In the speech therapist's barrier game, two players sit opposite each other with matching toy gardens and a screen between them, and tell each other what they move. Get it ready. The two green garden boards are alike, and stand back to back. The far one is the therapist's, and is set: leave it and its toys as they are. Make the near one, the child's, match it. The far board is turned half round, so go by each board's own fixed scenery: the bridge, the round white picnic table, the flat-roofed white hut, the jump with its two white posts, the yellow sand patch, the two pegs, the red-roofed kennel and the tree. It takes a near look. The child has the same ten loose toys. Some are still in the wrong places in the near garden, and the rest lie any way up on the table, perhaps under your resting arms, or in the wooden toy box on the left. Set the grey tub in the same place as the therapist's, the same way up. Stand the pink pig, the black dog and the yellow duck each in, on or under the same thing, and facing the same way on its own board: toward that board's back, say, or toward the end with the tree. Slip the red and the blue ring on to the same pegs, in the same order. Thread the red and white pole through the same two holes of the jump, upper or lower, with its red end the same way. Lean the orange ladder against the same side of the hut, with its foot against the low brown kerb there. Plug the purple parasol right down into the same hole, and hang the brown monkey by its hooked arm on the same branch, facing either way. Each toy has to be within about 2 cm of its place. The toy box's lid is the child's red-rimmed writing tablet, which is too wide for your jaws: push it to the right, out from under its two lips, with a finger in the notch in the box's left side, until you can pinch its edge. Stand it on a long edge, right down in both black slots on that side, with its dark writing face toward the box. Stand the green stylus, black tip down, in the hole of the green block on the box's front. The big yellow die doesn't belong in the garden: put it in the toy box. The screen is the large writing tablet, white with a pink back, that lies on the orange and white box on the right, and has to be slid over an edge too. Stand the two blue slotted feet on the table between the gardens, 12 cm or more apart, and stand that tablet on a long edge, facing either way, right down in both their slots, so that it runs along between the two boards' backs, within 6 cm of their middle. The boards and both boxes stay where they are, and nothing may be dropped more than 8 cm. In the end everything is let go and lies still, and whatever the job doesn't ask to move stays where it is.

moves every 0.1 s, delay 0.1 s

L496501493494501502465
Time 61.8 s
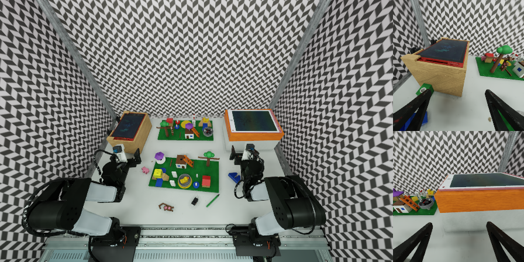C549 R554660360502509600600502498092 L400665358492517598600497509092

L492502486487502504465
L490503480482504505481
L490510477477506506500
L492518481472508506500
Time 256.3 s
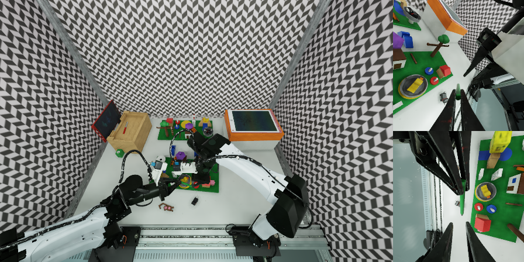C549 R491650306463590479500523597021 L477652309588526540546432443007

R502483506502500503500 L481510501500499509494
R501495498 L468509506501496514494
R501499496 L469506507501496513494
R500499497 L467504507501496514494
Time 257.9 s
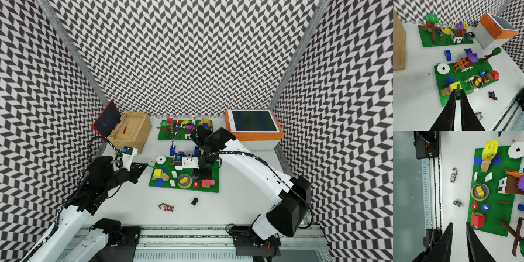C549 R491645308460590481500521598021 L434649329550554568587471460007

L476503512499499508494
L474504514498499508494
L467503519498497508494
L475501514499498506494
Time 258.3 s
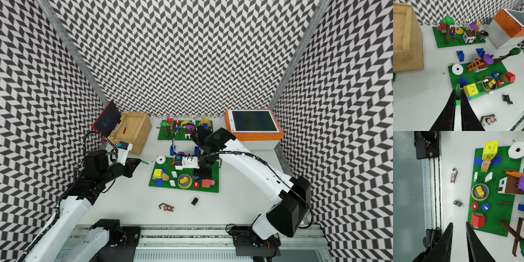C549 R491645308460590481500521598021 L423650335540559570591479465007

L475504513498498506494
L473505513498498506494
L465503518497496507494
L473504514497497505494
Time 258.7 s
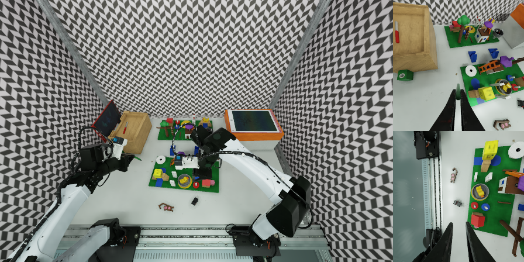C549 R491645308460590481500521598021 L413652341531563571595486471007

L473505513497498505494
L469507513496497506494
L462508516495495506494
L470507512496496505494
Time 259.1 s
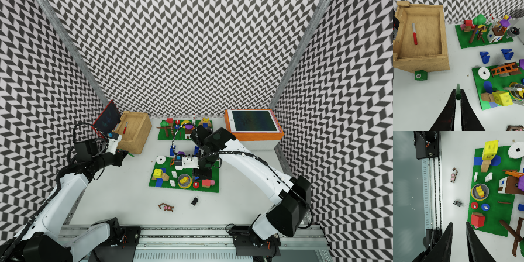C549 R491645308460590481500521598021 L403653347524567570596491475007

L470508511496496505494
L468509513495496505494
L461509517494495505494
L470509512495496504494
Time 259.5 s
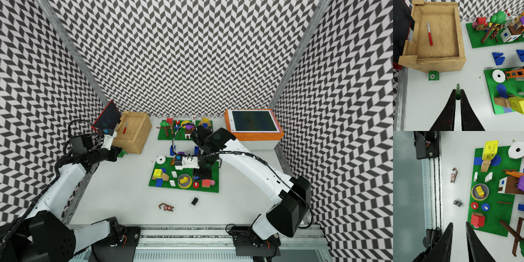C549 R491645308460590481500521598021 L393654353517570569598496480007

L471510512496496504494
L473510512496496504494
L469510516497496504494
L471509515497496504494
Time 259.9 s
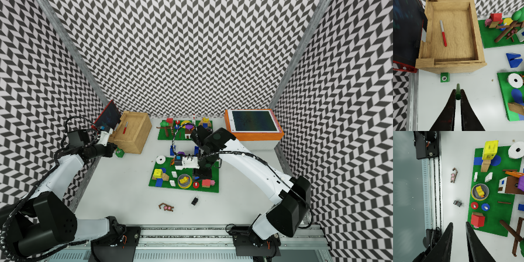C549 R491645308460590481500521598021 L383657358511573567599499484007

L479506510498497503494
L485507508499498502494
L489509507499498501494
L490512506498497500494
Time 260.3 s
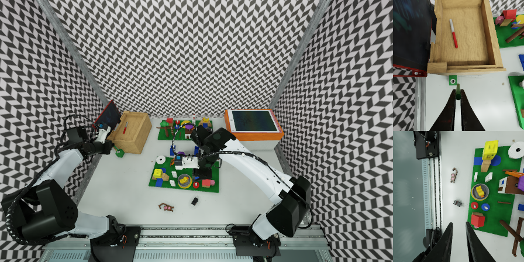C549 R491645308460590481500521598021 L378659362508575566599502486007

L490511506498497500494
L491509505498497500494
L491507505
L492507505
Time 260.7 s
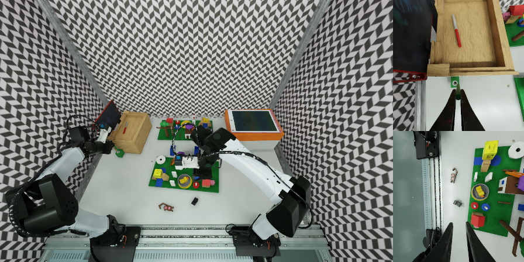C549 R491645308460590481500521598021 L376662364506576564599503487007

L492508505
L493507503
L494505502
L495503500
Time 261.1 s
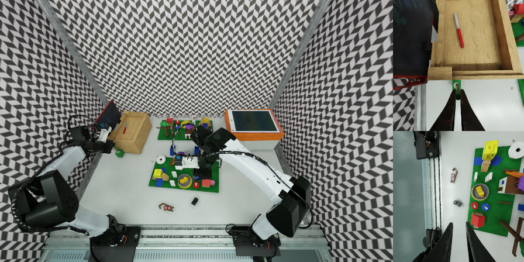C549 R491645308460590481500521598021 L375664366506576564599503487007

L496502499
L496502499
L496503499
L497503499
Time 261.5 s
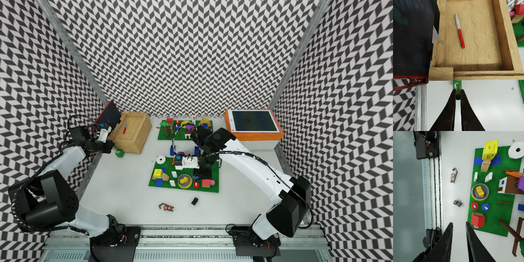C549 R491645308460590481500521598021 L374664366506576565599503488007

L498502499
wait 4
L500502499499499500494
L499504498498499499494
L498504498
L499504498
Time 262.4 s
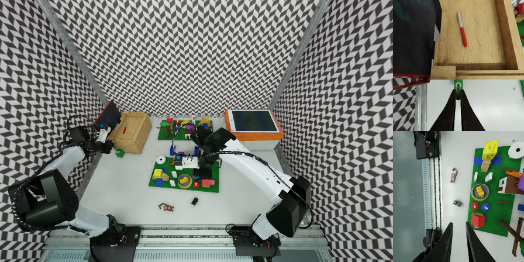C549 R491645308460590481500521598021 L373664366505577564599503489007

L500503498
L501502498
L501502498
L501502498
L501502498
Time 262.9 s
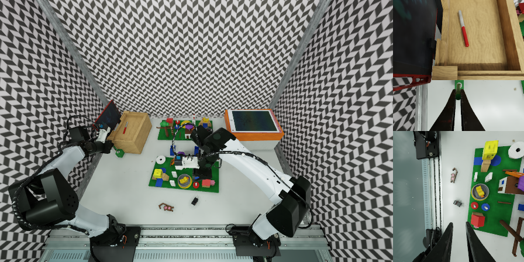C549 R491645308460590481500521598021 L373665366505577564599503489007

L501502498
L501502499
hold
hold
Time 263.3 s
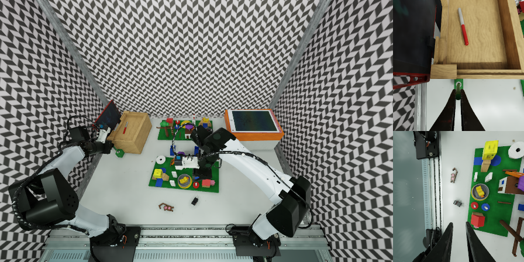C549 R491645308460590481500521598021 L373665365505577563599502489007

hold
L501503500
L501506499499501500494
L501506499
L501509499498501499494
L501510499
L501509499498500499494
L501509499498500499494
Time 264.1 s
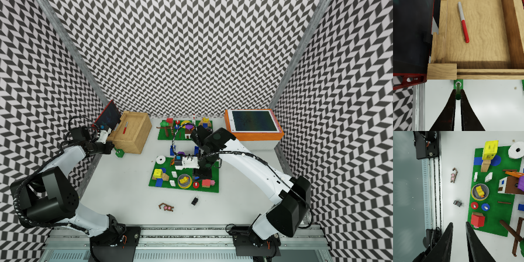C549 R491645308460590481500521598021 L373668365506579561599501489007

L501510499498501499494
L501510499
L501510499498501499494
L501511498497501499494
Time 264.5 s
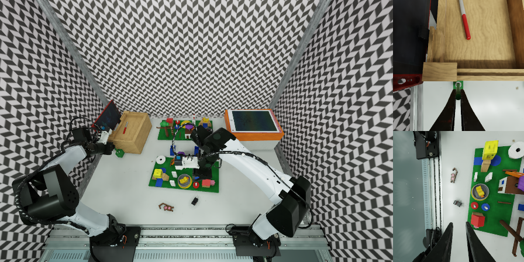C549 R491645308460590481500521598021 L373670365507580560599500489007

L501509498
L502507498
L502504498
L502503498
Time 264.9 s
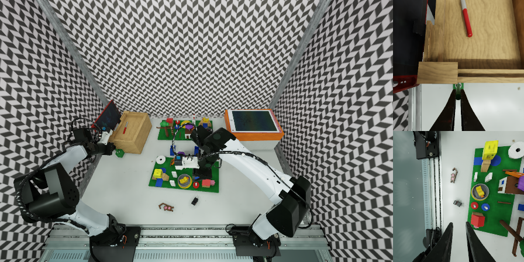C549 R491645308460590481500521598021 L373672365507580559599499489007

L502503498
L502503498
L502503498
L502503498
L502503498
L502503498
L501502498
L501502498
L501502498
L501502498
L501502498
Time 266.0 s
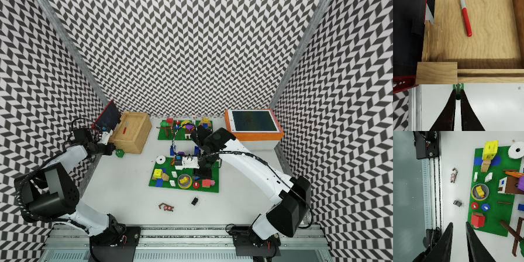C549 R491645308460590481500521598021 L373672365507581559599499489007

L501502498
L501502498
L501502498
L501502498
L501502498
L501501498
L501502498
L501502498
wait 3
L501501499500499499522
L501501499500499499522
L500500500500499500517
L497495506503500501500
L496492509505500502500
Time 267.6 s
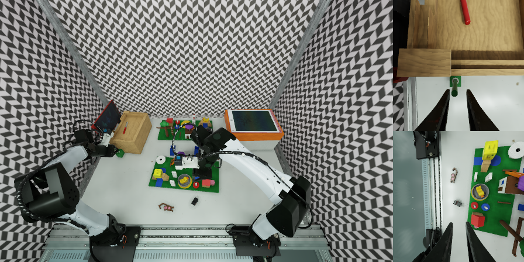C549 R491645308460590481500521598021 L374674363509583555599497489028

L496492509505500502500
L497476500505500501500
L499462489504501501500
L496457477501498501500
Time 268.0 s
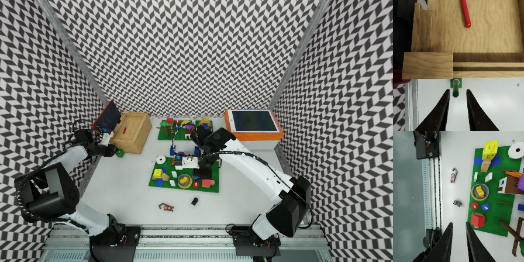C549 R491645308460590481500521598021 L374674363509582556599497489028

L493453470500495502500
L491460464496490505500
L491470458492486507500
L492479464491487507500
